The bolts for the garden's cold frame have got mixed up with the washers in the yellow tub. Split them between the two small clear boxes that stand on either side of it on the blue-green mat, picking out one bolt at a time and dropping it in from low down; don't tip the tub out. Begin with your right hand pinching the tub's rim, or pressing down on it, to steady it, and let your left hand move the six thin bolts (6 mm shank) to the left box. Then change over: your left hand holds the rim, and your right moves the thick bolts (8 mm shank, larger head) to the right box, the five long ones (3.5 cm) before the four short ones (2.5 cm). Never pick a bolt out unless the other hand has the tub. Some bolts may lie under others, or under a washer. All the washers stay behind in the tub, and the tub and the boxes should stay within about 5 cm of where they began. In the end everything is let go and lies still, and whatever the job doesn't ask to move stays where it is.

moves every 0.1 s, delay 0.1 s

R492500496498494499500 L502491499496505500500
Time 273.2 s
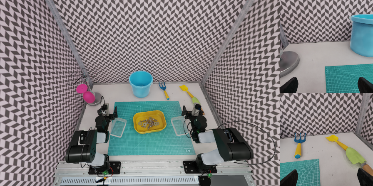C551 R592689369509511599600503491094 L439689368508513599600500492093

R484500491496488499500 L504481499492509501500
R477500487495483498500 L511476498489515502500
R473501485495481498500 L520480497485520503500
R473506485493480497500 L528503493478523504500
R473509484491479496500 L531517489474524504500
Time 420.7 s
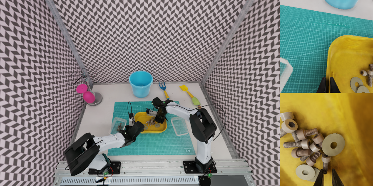C551 R530718350489599505539500592014 L487707343507562578598483504007

R498511498
R497508500
R497508501
R497508501
R497508501
R497508501501500500495
R497508501501500500495
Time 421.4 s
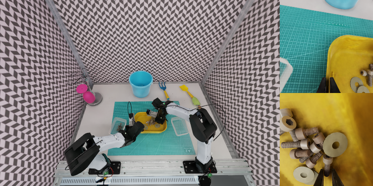C551 R531719349489599505539499592013 L487707343507562578598483504007

R497508500501500501495
R497508499501500500495
R497508499500500500495
R498508499500500500495
R498508499500500500495
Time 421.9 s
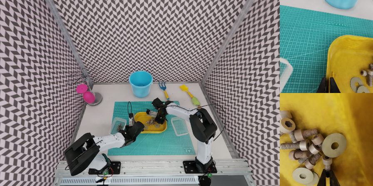C551 R531719350488599506539499592007 L487707343507562578598483504007

R498508499500500500506
R498493499
R498479499
R498464499500504500500
R498450500501508500500
R498441501502512501500
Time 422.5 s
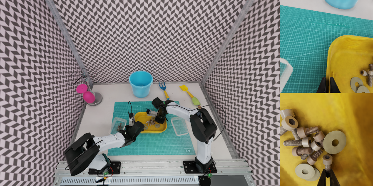C551 R531716350489599505541500591007 L487707343507562578598483504007

R499450498502510501500
R511453495502512500500
R522456492501514499500
R530453493502516499500
R539459495503517500500
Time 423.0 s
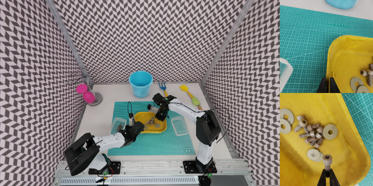C551 R532703349489599505552501586007 L487707343507562578598483504007

R546468496504517500500
R551480493503517499500
R539488492501512498500
R537490494502512498500
R538490495503512499500
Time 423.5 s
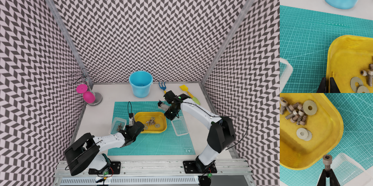C551 R548696347490599507567501574007 L487707343507562578598483504007

R546490493503514499500
R536487498504512499500
R532496499505512499500
R532507497504512499500
R537516494503514499500
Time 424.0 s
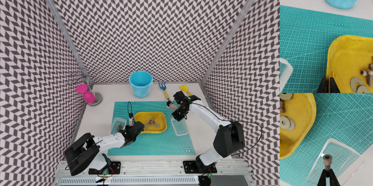C551 R562697345492599508578501563007 L487707343507562578598483504007

R529519501505515499500
R515518507507513499500
R506517510508511499500
R503513511508509500500
R503510511507508499500
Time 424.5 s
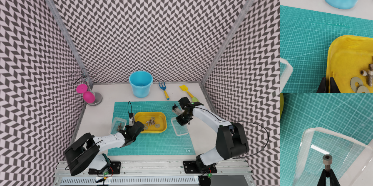C551 R570708342494600507587502550007 L487707343507562578598483504007

R503507511506506499500
R502506510505504499500
R503507508504503499500
R503508506503502498500
R502507505503502498500
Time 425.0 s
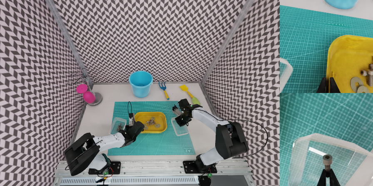C551 R570713343493599510589501547007 L487707343507562578598483504007

R502506506503501498500
R503505505503501498500
R503502505503502498500
R503500505503501498500
R503498505502501498500
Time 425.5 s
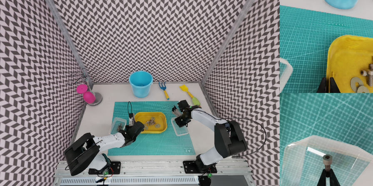C551 R570716344493599511589501546007 L487707343507562578598483504007

R504498504502501498500
R504498504502501498500
R503498504502501498500
R503498504502501498500
R503498503502501498500
R503497504502501498500
R503497503502501498500
R503497503502501498500
R503498503502501498500
R503497503502501498500
R503497503502501498515
R503497503502501498515
R503483503502502498511
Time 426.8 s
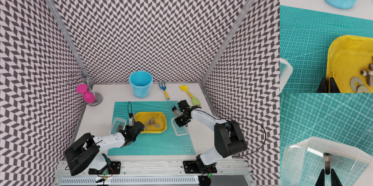C551 R570716344493599511589501546016 L487707343508562578598483504007

R503468503502503498500
R503461504502503498500
R498451506503505499500
R493449502502506499500
R490450498501507498500
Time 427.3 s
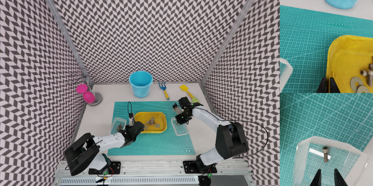C551 R570707346494599512590500543022 L487707343508562578598483504007

R478459497500508498500
R470469496500509498500
R465477497500510498500
R463487499499511498500
R463493502499512498500
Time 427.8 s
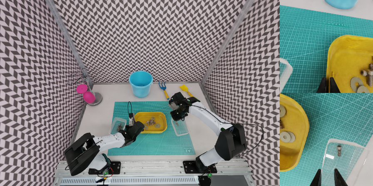C551 R557695346494599513592500539022 L487707343508562578598483504007

R462495504500512498500
R461494506501512498500
R460493507502512498500
R460492507502512498500
R460493506502512498500
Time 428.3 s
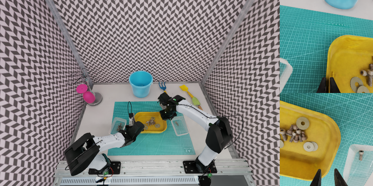C551 R540695347496599511595500530022 L487707343508562578598483504007

R460493506502512498500
R461494506502512498500
R462499505502512498500
R463504504502512497500
R466508504502511497500
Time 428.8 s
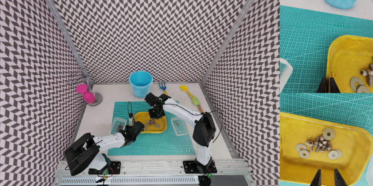C551 R521696349497599512598501520022 L487707343508562578598483504007

R476516504502510497500
R487521504502508498500
R494521505503507498500
R496520506504505499500
R496516505504504498500
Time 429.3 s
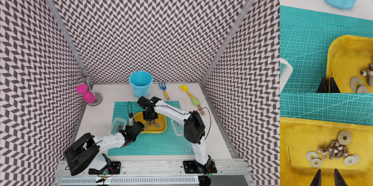C551 R513704349500599511599499511022 L487707343508562578598483504007

R497513505504502499500
R497511505504502499500
R499511504503501498500
R499510504503501498500
R500510504503501498500
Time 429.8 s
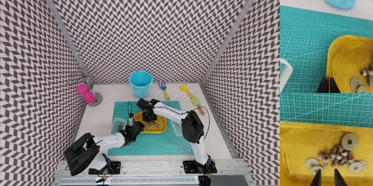C551 R512709349499599511600500509022 L487707343508562578598483504007

R501510503503501498500
R501510503503500498500
R500507503503500498500
R500504503503500498500
R500502503503500498500
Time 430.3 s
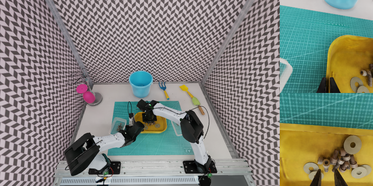C551 R512712349499599511600500509022 L487707343508562578598483504007

R501502503502500498500
R502502502502500497500
R502502502502500497500
R502501502502500497500
R502501502502500497500
R502500502502500497500
R502500502502500497500
R502500502502500498500
R502500502502500498500
R502500502502500498500
R502500502502500498500
R502500502502500498500
R501503503502500498500
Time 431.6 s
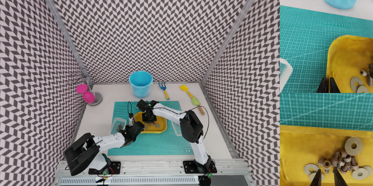C551 R512713350499599512600500509022 L487707343508562578598483504007

R499505503
R499508502
R498511501
R499510500
R499510500
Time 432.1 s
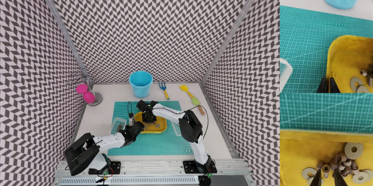C551 R512715350501599513600498509022 L487707343508562578598483504007

R498508500
R498506501
R499506500
R499506500
R499506500501500499495
R499506500501500499495
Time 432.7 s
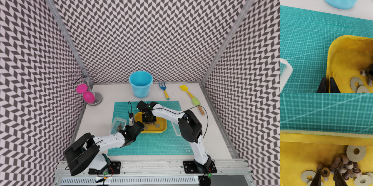C551 R512716350500599513600498509021 L487707343508562578598483504007

R500506500501500499492
R500506500500501499492
R501506500499501499493
R502506499499501499495
R503506499499501499495
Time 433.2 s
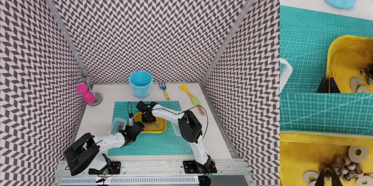C551 R511716350500599515600499509012 L487707343508562578598483504007

R503506499499501498495
R503493499499501498506
R503479499
R504459499499497499500
R504441500500493500500
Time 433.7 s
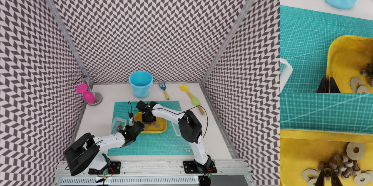C551 R511714350501599514600498509012 L487707343508562578598483504007

R521438495500489500500
R539439490500487500500
R535456489500489500500
R525474492499493500500
R509492495499496501500
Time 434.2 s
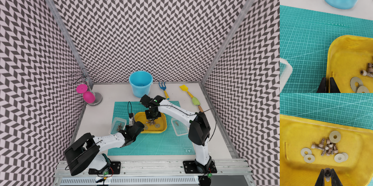C551 R518697349500599515598497519012 L487707343508562578598483504007

R504499495498497500500
R501496496
R499493499
R499493499
R499493499
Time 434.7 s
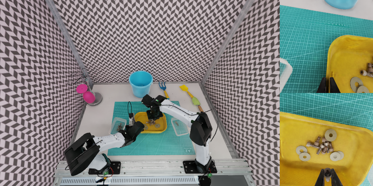C551 R520698349501599514598496521012 L487707343508562578598483504007

R499493499
R499493499
R499493499
R499493499
R500493499
R500493500
R500493500
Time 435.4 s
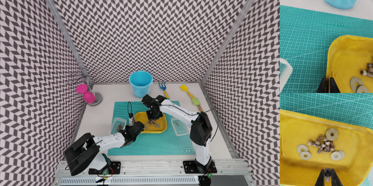C551 R520697348500599513597497522012 L487707343508562578598483504007

R500494500
R500494500
R500494501
R500494501
R500495501
R500496501
R499496501
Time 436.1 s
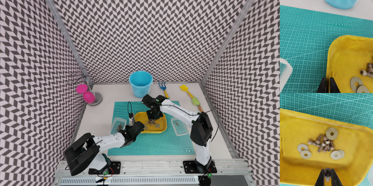C551 R520697348500599513597497522012 L487707343508562578598483504007

R499496501
R499496501
R500496501
R500496501
R500496501
R500497501
R500498501
R499498501
R499497501
R499498501
R500497501
R500498501
R500497501
R499498501
R512493499501498501500
R524489496501495501500
R537490492501493500500
R543494493501492500500
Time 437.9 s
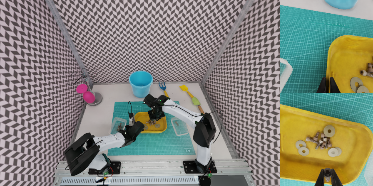C551 R524694346499599513597498525012 L487707343508562578598483504007

R544501493500490500500
R528505496500492500500
R527505497500491500500
R528505497501490501500
R537505493500489501500
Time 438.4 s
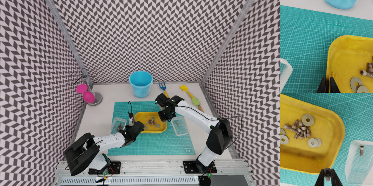C551 R540692343498599513594497533012 L487707343508562578598483504007

R530503496501492501500
R529502496501491501500
R531505495501490501500
R538506492500489500500
R530505495500491500500
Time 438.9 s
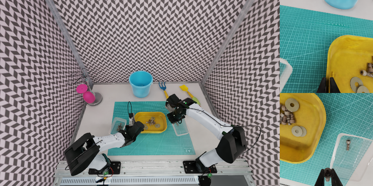C551 R555692340496599513591498541012 L487707343508562578598483504007

R526511496500490500500
R527521494499488500500
R532529491498487500500
R523521496500491501500
R510523501501490502500
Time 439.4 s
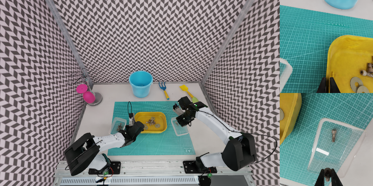C551 R569697337497599511587497548012 L487707343508562578598483504007

R500526505502490502500
R499532503501491502500
R500530504501493502500
R500526505501495502500
R499523506501497501500
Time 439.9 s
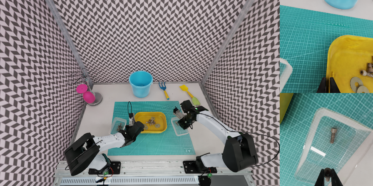C551 R571705336495599512582497557012 L487707343508562578598483504007

R498521504
R498520503
R498520502
R498520501
R499520500
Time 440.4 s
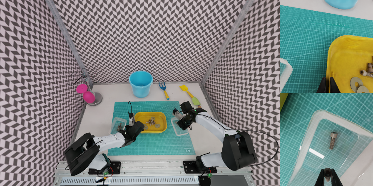C551 R571709337494599514581497559012 L487707343508562578598483504007

R499518499
R499515499
R499513499
R499512499
R499511498497500501500
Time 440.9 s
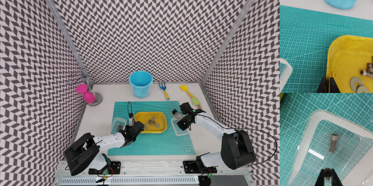C551 R571711337494599515581496559012 L487707343508562578598483504007

R499511498497500501500
R499511497497500501500
R500511497497500500500
R500511497497500500500
R500511497497500500500
R500511497497500500500
R500511497497500500500
R500510497497500500500
R499505499
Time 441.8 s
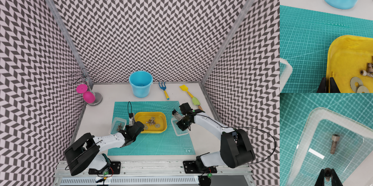C551 R571713337494599513581497559012 L487707343508562578598483504007

R499502501
hold
hold
R499500500500501501514
R499500500500501501510
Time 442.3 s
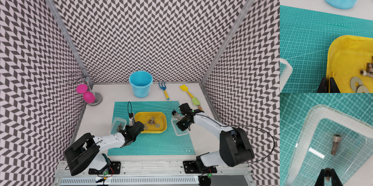C551 R571714337494599512581498559014 L487707343508562578598483504007

R500500500500501501506
hold
hold
hold
R500481499499498500500
R500462499499496501500
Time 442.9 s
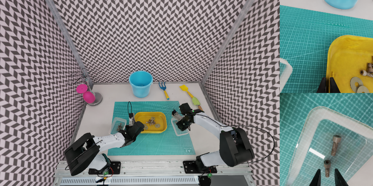C551 R571714337494599512581498559023 L487707343508562578598483504007

R490442504499490501500
R481431508500484503500
R470448506498482502500
R463471501494482501500
R459492499491483500500
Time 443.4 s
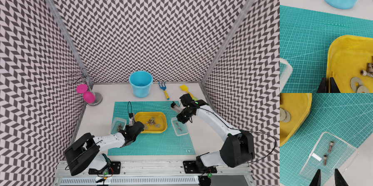C551 R565694343489598515573498569023 L487707343508562578598483504007

R472498498492489499500
R471496503495490500500
R467493507497489501500
R458494512498487501500
R467496508498490501500
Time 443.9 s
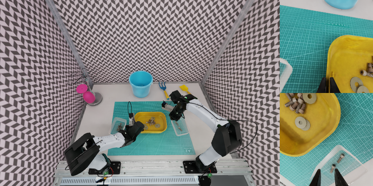C551 R551694346487599506561503579023 L487707343508562578598483504007

R468497507498490501500
R467496509497489501500
R458496513497486501500
R467497507497489501500
R468498504497489500500
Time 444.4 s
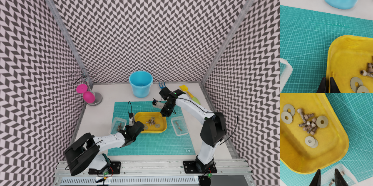C551 R537694352485599503549505587023 L487707343508562578598483504007

R467498504497488500500
R458498509497486500500
R467500504497489500500
R471508497495489500500
R472514492495488499500
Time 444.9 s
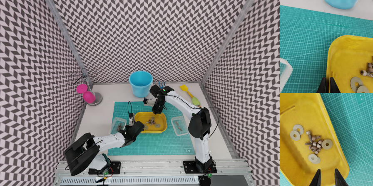C551 R523695356484599500537506593023 L487707343508562578598483504007

R465520493495486500500
R472516493497488500500
R478520488497490500500
R484519487498493500500
R484522487499494501500
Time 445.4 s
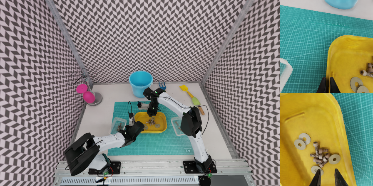C551 R514702355485599494525509596023 L487707343508562578598483504007

R485525486498494500500
R487520489499495500500
R488516492499497501500
R490515493
R491514492
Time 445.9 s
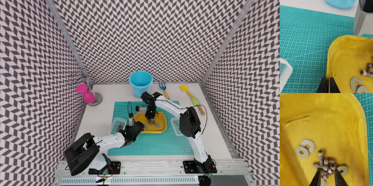C551 R511708351485599493521510597023 L487707343508562578598483504007

R491513492
R491513491
R492514491
R493514490
R494512491
